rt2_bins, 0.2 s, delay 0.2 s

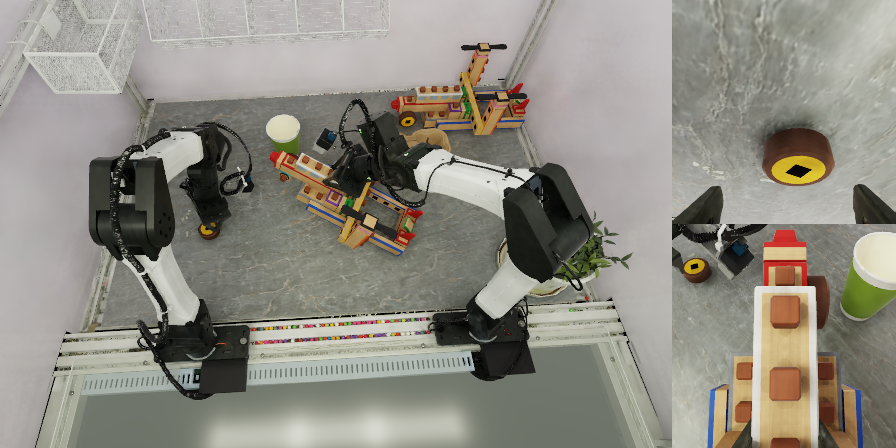R 327 6 155, 33 70 -63, 90 -43 0, 31. L 302 313 51, -13 22 -97, -87 -49 0, 75. Camera -163 7 844, 47 -1 -88, -6 -100 -2

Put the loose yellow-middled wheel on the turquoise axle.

0 128 128 128 128 128 128 255 127 128 127 128 128 128 45
